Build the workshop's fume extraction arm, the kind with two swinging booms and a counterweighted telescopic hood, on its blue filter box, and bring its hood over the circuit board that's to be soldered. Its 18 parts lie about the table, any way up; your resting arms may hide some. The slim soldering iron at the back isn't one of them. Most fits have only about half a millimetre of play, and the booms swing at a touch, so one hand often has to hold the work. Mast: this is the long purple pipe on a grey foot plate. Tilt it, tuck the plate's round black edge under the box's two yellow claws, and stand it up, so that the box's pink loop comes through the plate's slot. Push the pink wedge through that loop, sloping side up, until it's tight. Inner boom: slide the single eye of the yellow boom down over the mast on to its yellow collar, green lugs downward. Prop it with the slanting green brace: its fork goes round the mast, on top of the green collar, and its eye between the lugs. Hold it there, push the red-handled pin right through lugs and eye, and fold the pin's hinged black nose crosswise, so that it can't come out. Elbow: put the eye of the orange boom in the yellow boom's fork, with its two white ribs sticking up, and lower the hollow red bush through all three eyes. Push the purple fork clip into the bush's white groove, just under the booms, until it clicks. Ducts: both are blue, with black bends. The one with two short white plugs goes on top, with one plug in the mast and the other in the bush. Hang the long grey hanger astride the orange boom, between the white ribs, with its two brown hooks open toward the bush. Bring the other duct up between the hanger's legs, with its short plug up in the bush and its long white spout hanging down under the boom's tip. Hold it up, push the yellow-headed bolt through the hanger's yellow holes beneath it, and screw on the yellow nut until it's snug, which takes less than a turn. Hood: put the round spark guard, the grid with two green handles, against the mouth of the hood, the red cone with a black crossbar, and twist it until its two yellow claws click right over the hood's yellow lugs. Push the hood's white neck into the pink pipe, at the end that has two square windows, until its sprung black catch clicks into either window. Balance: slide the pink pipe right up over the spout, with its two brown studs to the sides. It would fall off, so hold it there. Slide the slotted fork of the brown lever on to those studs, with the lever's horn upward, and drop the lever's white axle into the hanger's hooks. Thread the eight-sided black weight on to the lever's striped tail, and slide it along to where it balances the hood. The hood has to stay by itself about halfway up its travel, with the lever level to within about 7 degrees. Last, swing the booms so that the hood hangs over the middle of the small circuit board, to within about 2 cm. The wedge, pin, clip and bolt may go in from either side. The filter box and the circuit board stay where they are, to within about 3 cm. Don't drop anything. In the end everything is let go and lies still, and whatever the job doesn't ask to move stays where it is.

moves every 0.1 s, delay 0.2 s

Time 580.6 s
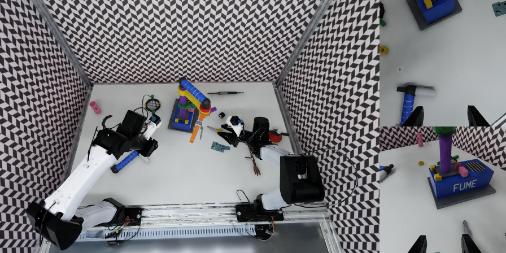C561 R536704358417533545548501588040 L461685331529589536580498440050

R516534505493497492500 L483519502490503510500
R517535504492498491500 L481519501491504511500
R518537505491498490500 L479520502490504512500
R523542509490499489500 L475525503489503514500
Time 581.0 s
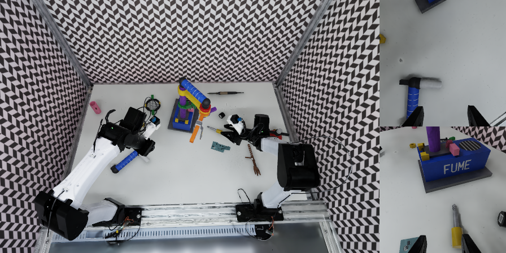C561 R542713363420542543548502588040 L457692332522594527579499439050

R518537504491499491500 L479520502490503512500
R510527496493499495500 L476522502490503513500
R503516491496498498500 L471526503488503516500
R501510492497498499500 L472525503488503515500
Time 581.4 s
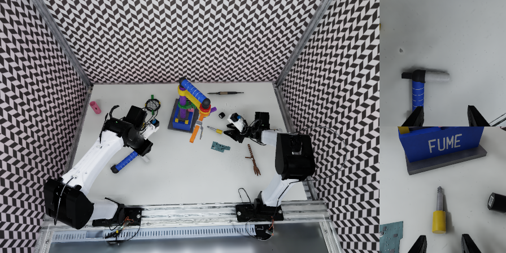C561 R548722369426554540549502587040 L451699333512598516577501436050

R500509492497499500500 L470527502486503517500
R500508492497499501500 L471524502487504516500
R500508493497499501500 L471523502487504516500
R500507493497499501500 L478515500491503512500
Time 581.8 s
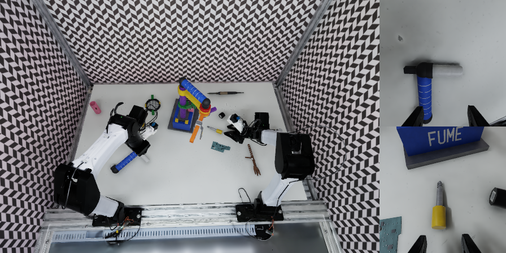C561 R548724368427556540548501588040 L445708334500600504576503435050

R499507493497499501500 L480511499492502510500
R499505494 L482509499492502509500
R499503495 L481512499491501509500
R499502496 L483512499491501509500
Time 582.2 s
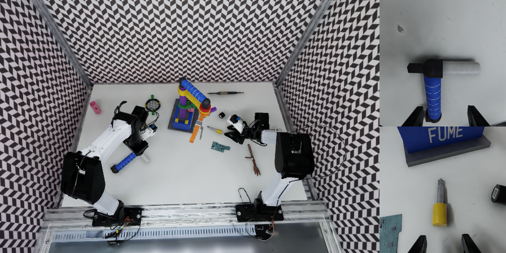C561 R548725368427556539548502588040 L440714335490600498574505433050

R499500497 L484508498492501508500
R498499499 L486506498493501507500
L486505498493501506500
L486506497493501506500
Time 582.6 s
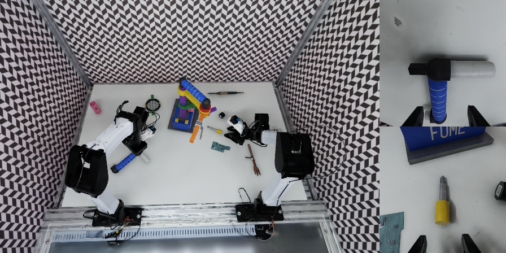C561 R548726367427557538548503588040 L436718336485599493573506432050

L486506498492501506500
L488505497493501506500
L490502497494501505500
L492500495495501504500
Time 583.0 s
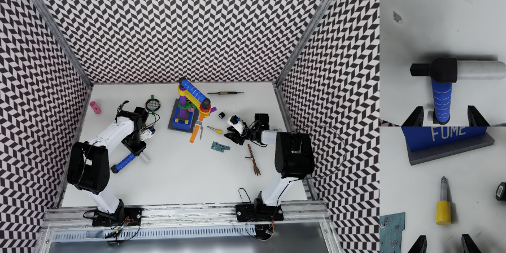C561 R548725367426556537547504588040 L434720336481598490572507431050

L493499495495500503500
L493499495495500503500
L493499495495500503500
L494500495495500503500
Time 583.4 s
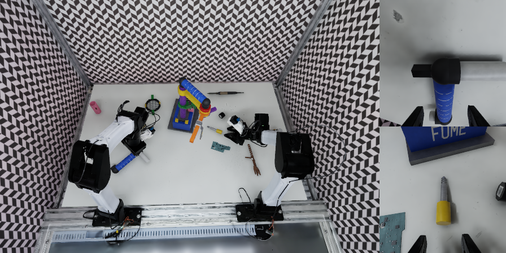C561 R548725367426556537547504588040 L434720336480597489572507431050

L495500496496500502500
L497500497
L499499498
hold
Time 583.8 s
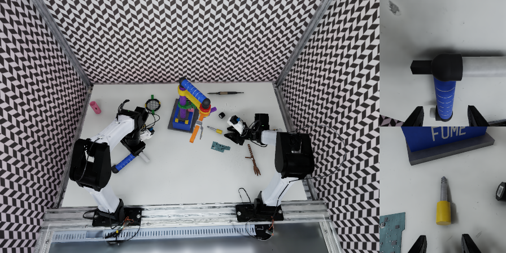C561 R548725367426556537547504588040 L432720335478597486572506431050

hold
hold
hold
R495503503 L498510500
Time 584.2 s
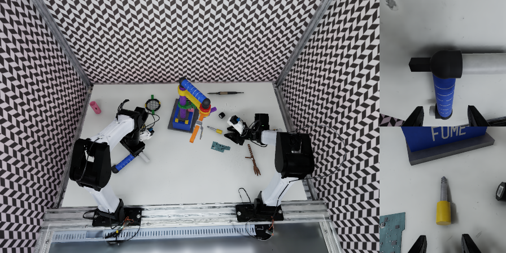C561 R548725367426556537547504588040 L432720335478596485572505431050

R489507505 L496520499
R491507505 L496520498
R489507507 L495524496
R492506508502502499500 L496523498
R493507508502503498500 L496522499
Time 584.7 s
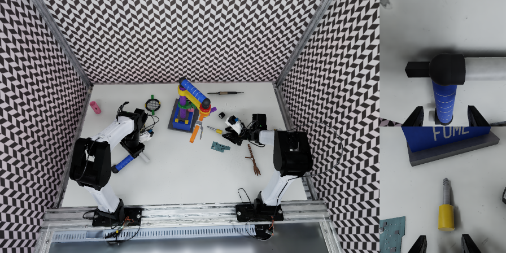C561 R546727367425556536547506588040 L431723334478596484572505431050

R493508508502503498500 L496520499
R493508508501502498500 L497516500
R494509508501502498500 L497514499
R495507508501502498500 L498512498
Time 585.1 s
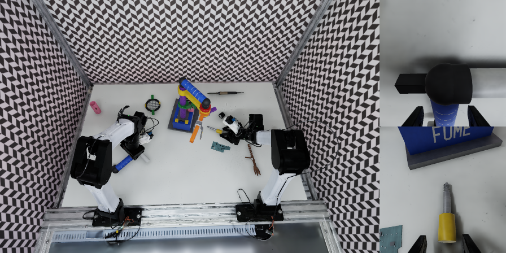C561 R543729368425555537547505588040 L430728334478596484572505431050

R496505510502502497500 L498510497
R496504510503502497500 L498508497
R495504511503502498500 L498507497
R497501511503502498500 L498506496
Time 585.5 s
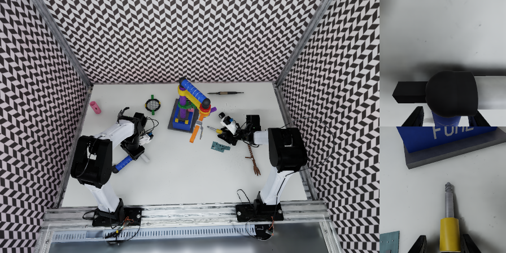C561 R541731368425556536547507588040 L430730334478596485572506431050

R499501509503502498500 L498506496
R501501507502502497500 L499505497
R501501507502502497500 L499503499
R501501506502501497500
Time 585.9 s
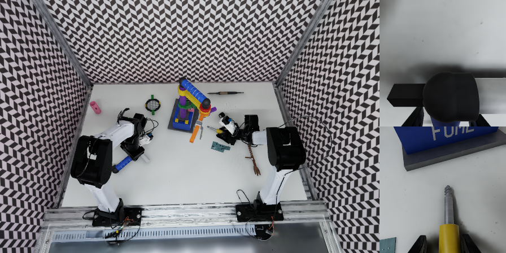C561 R539732369425555537547506588040 L430731334478596485572506431050

R501501506502502497500
R501501506501501498500
R501501505
R501501503
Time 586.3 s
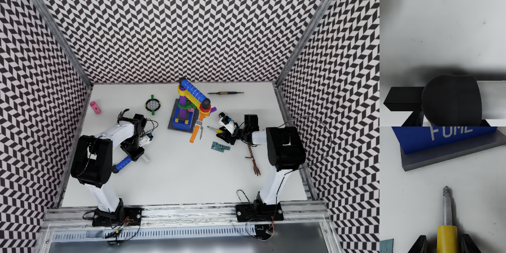C561 R539732370426555538548505588040 L430732334478596485572506431050

hold
hold
hold
L503490501
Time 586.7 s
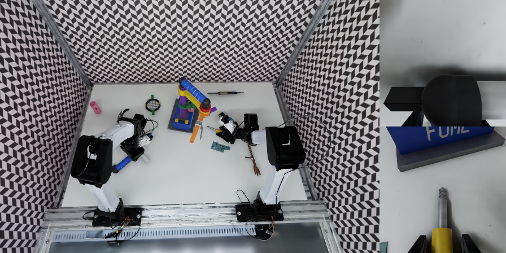C561 R539732371427556539549503587040 L430732334478596485572506431050

L506479502
L509470504
L510462506
L511460505
L511458502
L508467499
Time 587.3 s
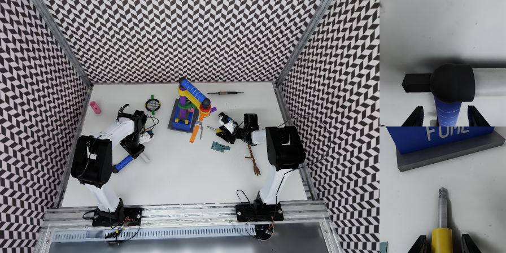C561 R539732371427556539549503587040 L430727335478596484572505430050

L506476498
L504484496
L505487498
L505488501503500498500
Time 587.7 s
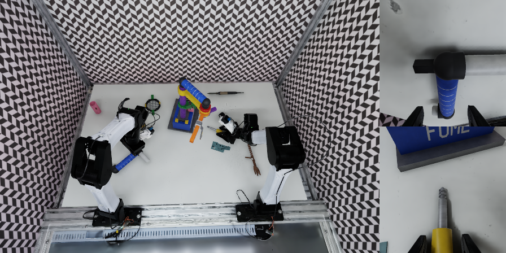C561 R539732371427556539549503587040 L432720336477596483571505430050

L506488502503500498500
L505489502503500498500
L504492502
L502497500
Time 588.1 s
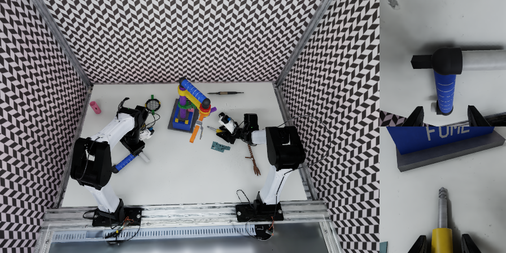C561 R539732371427556539549503587040 L432718335477596484571505430050

hold
hold
hold
hold
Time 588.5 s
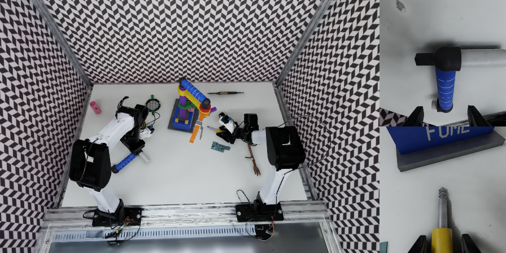C561 R539732371427556539549503587040 L433716336477596485571506430050

R500500499500500500460
R500500499500500500460
R500500499500500500481
R500500499500500500481
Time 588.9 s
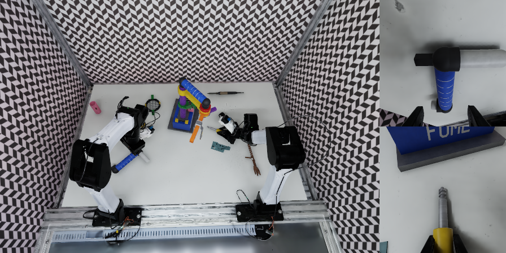C561 R539732371426556538548504587020 L433716336478596485571505430050

R500500499500500500481
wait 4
L499503500
L498506500
L498509499
L497512498500499500500
L496513497
L496510498
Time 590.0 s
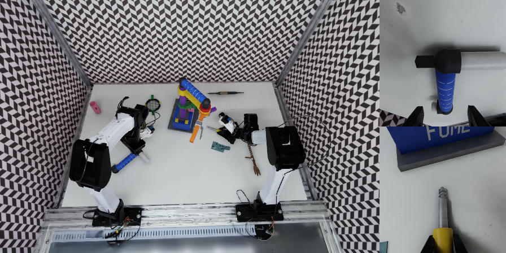C561 R539732371426556538548504587020 L433717336478597486571506430050

L497507498
L497506498
L497505497
L497505497
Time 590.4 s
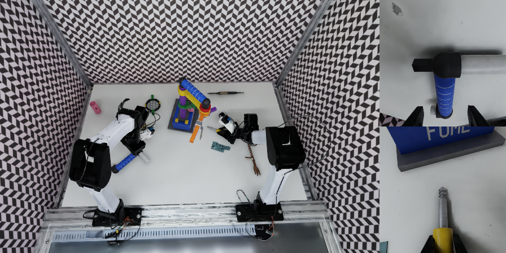C561 R539732371426556539548503587020 L433719336478597486571506430050

L497504498
L497503498
L498502499
L498502499
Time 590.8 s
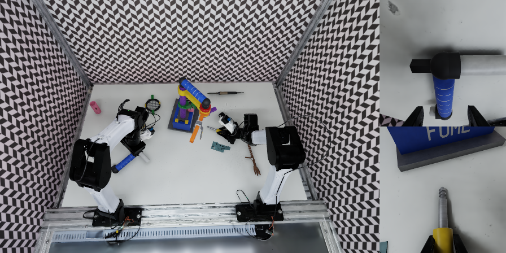C561 R539732371426556539548503587020 L433720335478597486572506430050

hold
hold
hold
hold
